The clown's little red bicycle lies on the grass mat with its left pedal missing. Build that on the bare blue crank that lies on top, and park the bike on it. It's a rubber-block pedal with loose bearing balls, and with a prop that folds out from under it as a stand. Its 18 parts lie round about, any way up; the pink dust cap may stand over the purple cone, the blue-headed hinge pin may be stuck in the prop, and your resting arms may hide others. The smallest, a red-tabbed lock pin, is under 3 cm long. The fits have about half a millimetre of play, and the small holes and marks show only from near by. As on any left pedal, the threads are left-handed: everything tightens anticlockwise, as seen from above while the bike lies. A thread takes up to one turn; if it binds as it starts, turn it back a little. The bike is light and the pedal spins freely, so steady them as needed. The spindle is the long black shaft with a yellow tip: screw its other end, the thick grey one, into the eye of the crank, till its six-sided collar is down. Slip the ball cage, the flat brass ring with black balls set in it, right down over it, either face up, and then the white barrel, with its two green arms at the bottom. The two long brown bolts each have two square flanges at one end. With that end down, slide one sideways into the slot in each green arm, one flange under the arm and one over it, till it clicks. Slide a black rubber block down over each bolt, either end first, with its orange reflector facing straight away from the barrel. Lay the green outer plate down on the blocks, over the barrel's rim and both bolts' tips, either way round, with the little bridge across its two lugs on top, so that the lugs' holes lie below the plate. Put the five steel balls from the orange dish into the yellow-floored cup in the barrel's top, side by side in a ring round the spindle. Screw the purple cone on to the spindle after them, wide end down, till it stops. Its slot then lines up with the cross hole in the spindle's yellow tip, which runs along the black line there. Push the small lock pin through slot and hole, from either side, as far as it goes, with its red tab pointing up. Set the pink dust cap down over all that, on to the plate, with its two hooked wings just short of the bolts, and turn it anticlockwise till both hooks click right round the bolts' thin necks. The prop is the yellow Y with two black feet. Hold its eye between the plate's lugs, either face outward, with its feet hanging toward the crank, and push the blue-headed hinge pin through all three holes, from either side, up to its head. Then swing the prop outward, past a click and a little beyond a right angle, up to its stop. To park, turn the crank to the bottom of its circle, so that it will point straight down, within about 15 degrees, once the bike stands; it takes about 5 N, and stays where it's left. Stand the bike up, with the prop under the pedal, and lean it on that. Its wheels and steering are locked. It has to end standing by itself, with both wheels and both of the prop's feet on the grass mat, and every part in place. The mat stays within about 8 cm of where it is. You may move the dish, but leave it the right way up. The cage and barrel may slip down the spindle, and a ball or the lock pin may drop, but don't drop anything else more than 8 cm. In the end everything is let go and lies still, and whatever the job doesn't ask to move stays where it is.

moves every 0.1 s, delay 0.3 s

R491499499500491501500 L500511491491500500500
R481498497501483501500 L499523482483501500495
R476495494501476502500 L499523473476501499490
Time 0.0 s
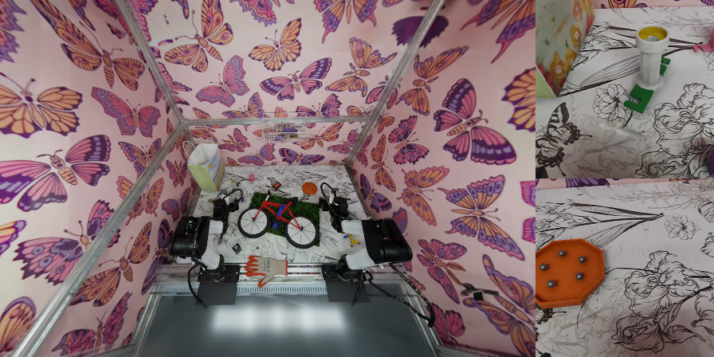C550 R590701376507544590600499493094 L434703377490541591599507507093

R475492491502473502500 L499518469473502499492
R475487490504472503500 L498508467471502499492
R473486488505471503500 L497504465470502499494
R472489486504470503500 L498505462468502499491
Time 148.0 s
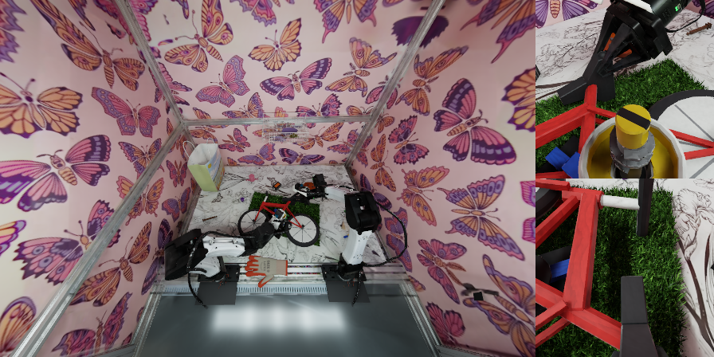C550 R535700375415552510511500599018 L517687336561534571575502434022

L497502497502512501490
L497502498501511501490
L495502499501511501490
L494502498502512501490
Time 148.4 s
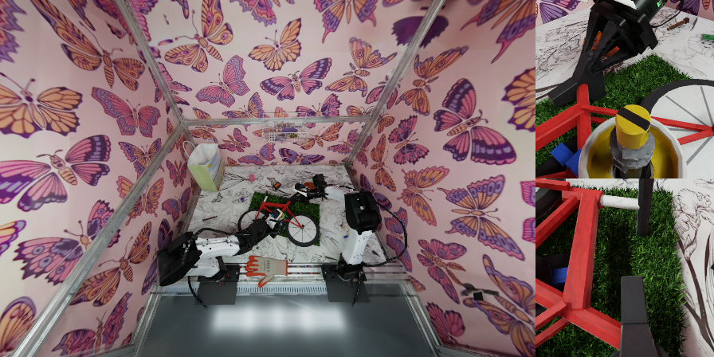C550 R535700375415552510511500599018 L515687336569534564567502426022

L493502500502511501490
L493502500502510501490
L495502500501508501490
L497502500501505501490
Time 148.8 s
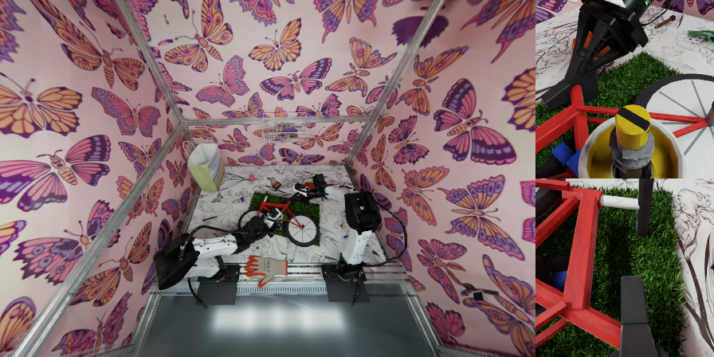C550 R535700375415552510511500599018 L514687336574534558561502421022

L497502501501503501490
L498501501
L498501501
L498502501
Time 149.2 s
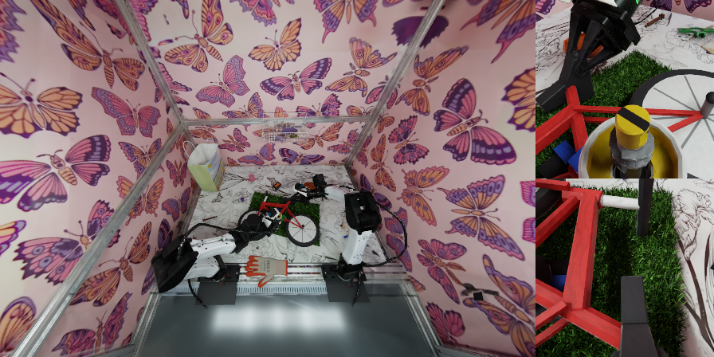C550 R535700375415552510511500599018 L513687336578534553556502417022

L498502501
L498502501
L498501501
L498501501
L498502501
L498502501
L498502501
R508497493499498499490 L497502501
R516495486497496498490 L497502502
R526485483496496499490 L497502502
R534475481496497499490 L496502503
R529473483497498499490 L495502504
R521460481497500501490 L490503510501491501490
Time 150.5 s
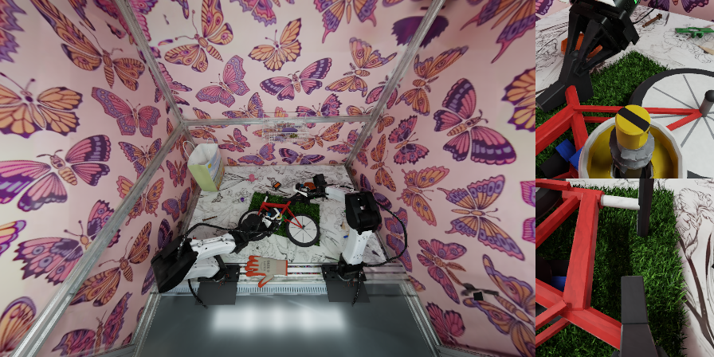C550 R537700375415552509510501599018 L513687335578534552554502416022

R513449480498503503490 L484504517501481502490
R508452483499503504490 L482506519501480503490
R497450476498502506490 L479510520500476504490
R486454466496500508490 L477516519498473505490
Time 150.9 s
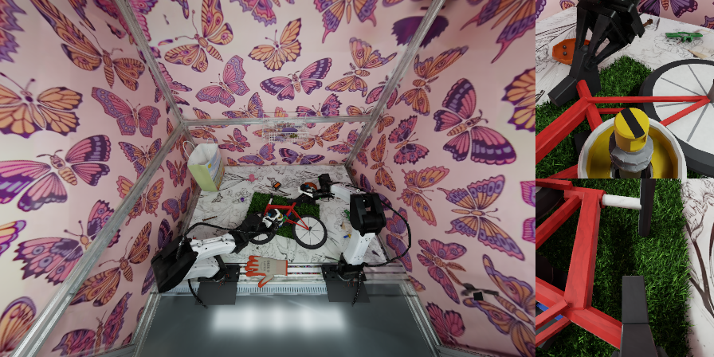C550 R543698371417555506508501600018 L514685334581533549552501414022

R479457461494498510490 L477520517496472506490
R471455452494495512490 L476521517496473506490
R461454443493492514490 L477522517496474507490
R461459447491491516490 L478523516496479508490
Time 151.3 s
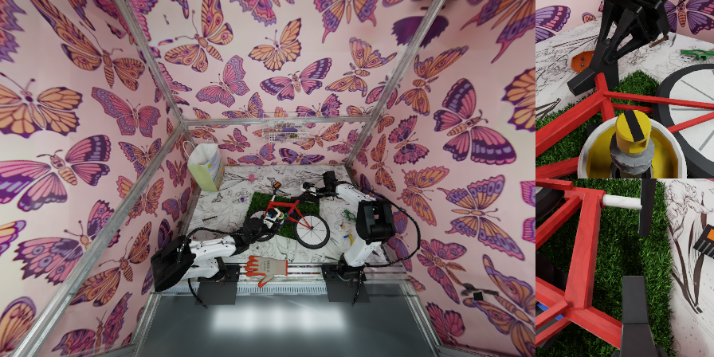C550 R547689370421560516515493599018 L515681334575527560562501422022

R460463450490488517490 L480522516497483508490
R452462440487484519490 L482521515497484508490
R453464439486483520490 L485520514498486508490
R455464440486483521490 L486520513498488509490
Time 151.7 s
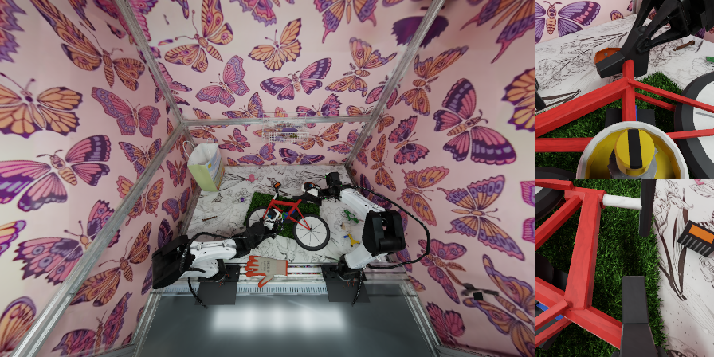C550 R549685368426563526522486597018 L513682335566527570573499432022

R455465441485482522490 L488519513499491509490
R455467442484481522490 L489518513499492509490
R455467442484481522490 L489518513499493509490
R455466442484481523490 L490518512499493509490
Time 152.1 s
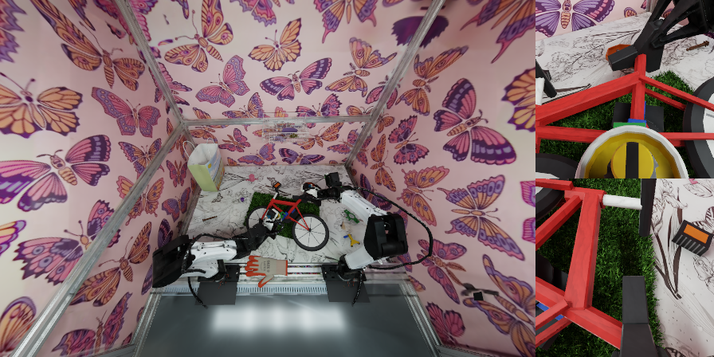C550 R548684367428564529523483596018 L512682335561528574578497437022

R456467442484481523490 L490518512499494509490
R456469442483480523490 L491518511499495510490
R456470443483480524490 L491518511499495510490
R456470443483480524490 L491518511499495510490
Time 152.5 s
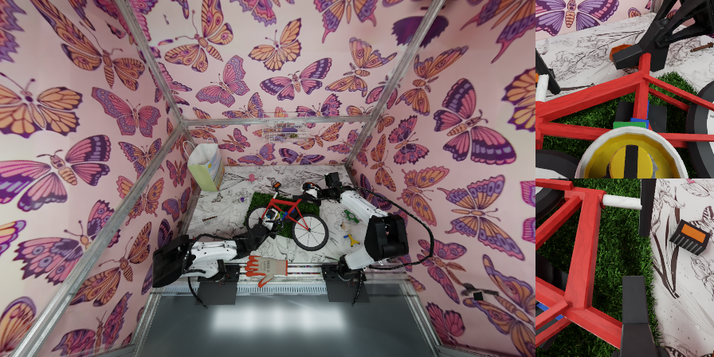C550 R548683367430564530525482595018 L511682336559528575579497439022

R456470443483480524490 L491518511499495510490
R456470443483480524490 L492517511499495509490
R456470443483480524490 L492517511499495509490
R500500500500500500490 L500500500500500500490
hold
R498499497 L499501501
R495498497 L498502504
R495498498 L498502504
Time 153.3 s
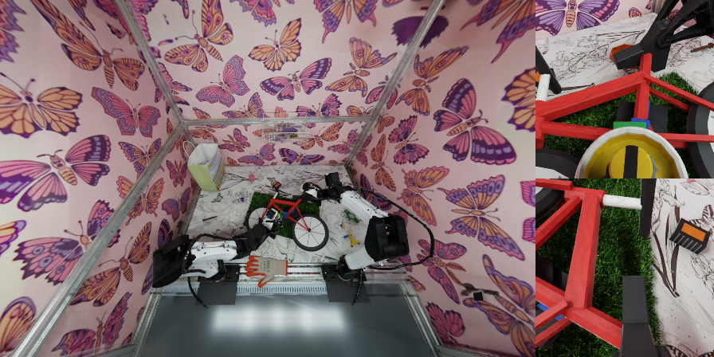C550 R548683367430565530525483595018 L511682335559528575579496439022

R495497498 L498501504
R495497498501498501521 L498501504501499501517
R495498498501498501521 L498501504501499501517
R495498498501498501518 L499501504501499501515
R496498497502496500500 L500495505501498497500
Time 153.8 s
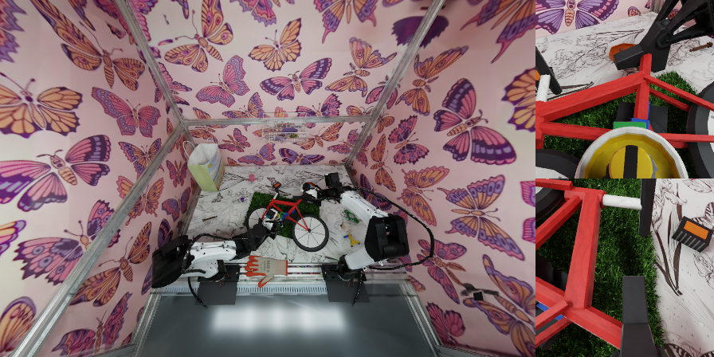C550 R548684367430565530525484595019 L511683335560529575579496439022

R497499496502496500500 L501493505501498495500
R498499497502496500500 L502492504501498495500
R498499497501497500500 L502491503501499495500
R498500497 L502493502500499496500
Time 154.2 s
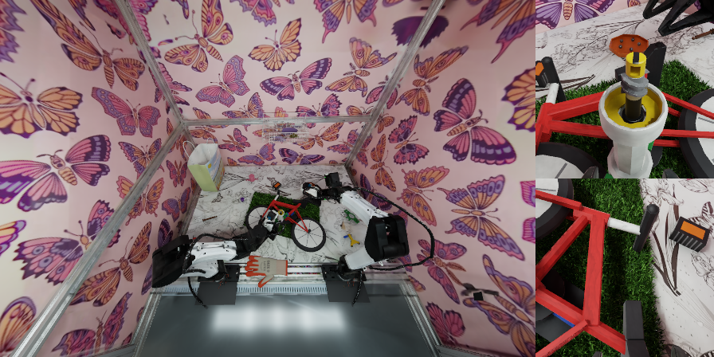C550 R548683367430564530527485595038 L510685335559532574578500438037

R498500497 L502494502500499496500
R498500497 L502495501500500497500
R498500498 L501497501
R499500498 L501498500
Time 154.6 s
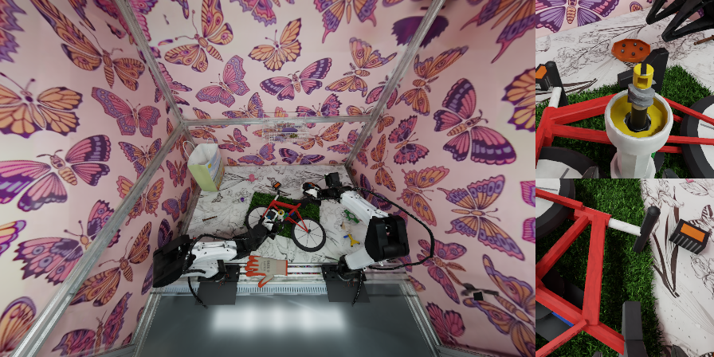C550 R548683367430564530525483595038 L510684335559530575579499439037

hold
hold
hold
hold
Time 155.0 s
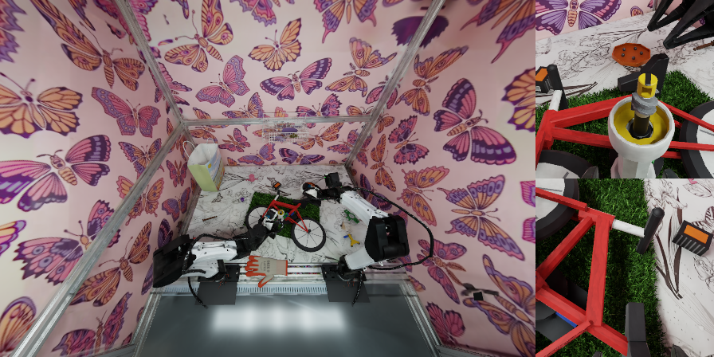C550 R548683367429564529525483596038 L510683336559528576579498439037

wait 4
R504499495499499500500 L504497496502508499500
R508497490497498499500 L506494492504516497500
R522498495497500494500 L498497493507523496500
R533500502498503489500 L490501493510527496500
R542507513498506484500 L487505493510528497500
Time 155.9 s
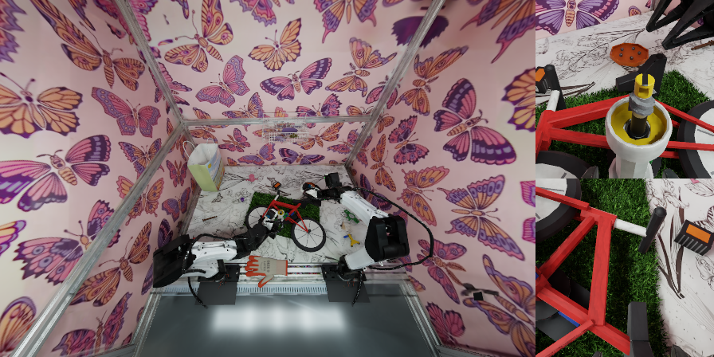C550 R548683366429564528524484596038 L511683336561528574578497437037

R545517518497507479500 L491503490511528496500
R539523518496506480500 L497498487510526496500
R540532518493506479500 L503498485508520498500
R543536518491506477500 L506496485506515498500
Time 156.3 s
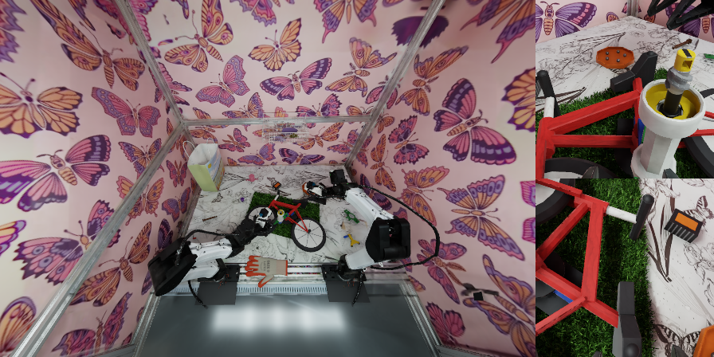C550 R554679367433568530524482595038 L506685338572524566568497427037

R540532517492506479500 L506498487505510499500
R544531516491506478500 L502502492503505500500
R547532514490505477500 L500504494502503501500
R543530512491505479500 L498505495
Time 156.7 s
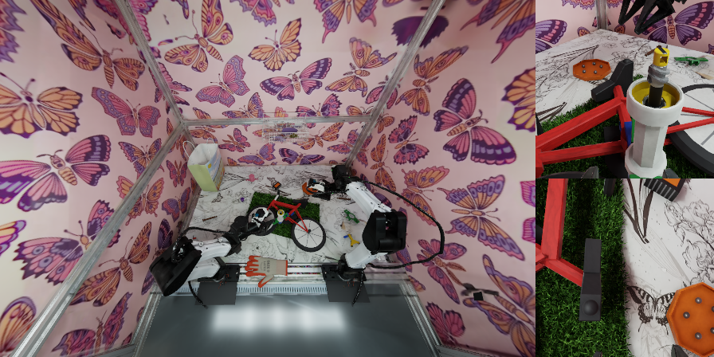C550 R564683374448579532525479594038 L505684337584516552553500415037

R546532509490504478500 L498505496
R549532506488503477500 L499503499
R545529506489503479500 L499501500
R549530505488502479500
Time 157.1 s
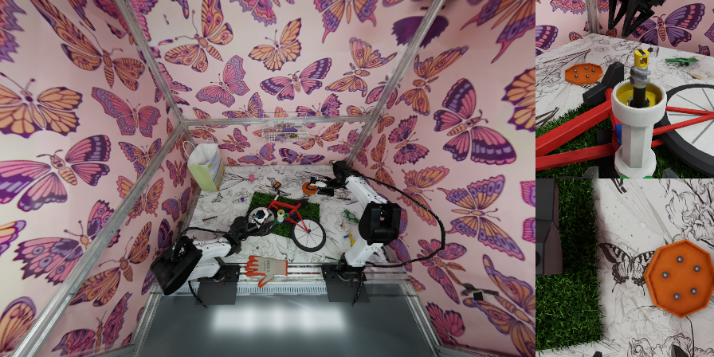C550 R574687380464588530525478594038 L505684335586515549550501413037

R551531501486502477500
R546528501487501480500
R548528500486501479500
R550528498485501479500
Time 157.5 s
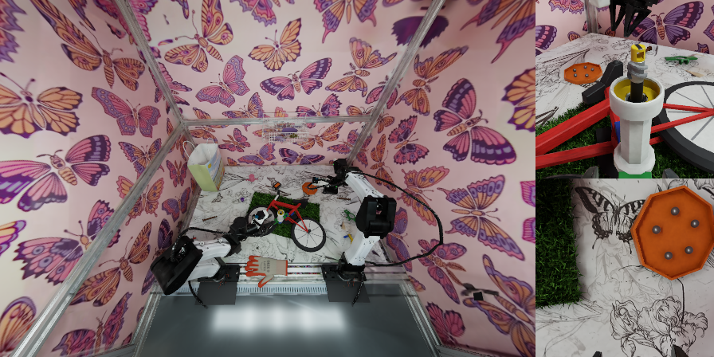C550 R584691384480595525523479595038 L505684335586515549549502413037

R548526498486501480500
R550528496485501480500
R549527493484500481500
R547526493484500482500
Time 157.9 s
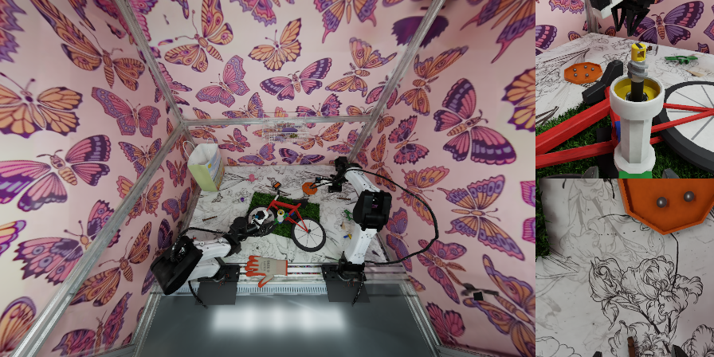C550 R595695388496598519521482596038 L505684335586515549549502413037

R537523491486500485500
R532521489486499487500
R528519488487499488500
R528519490487499489500
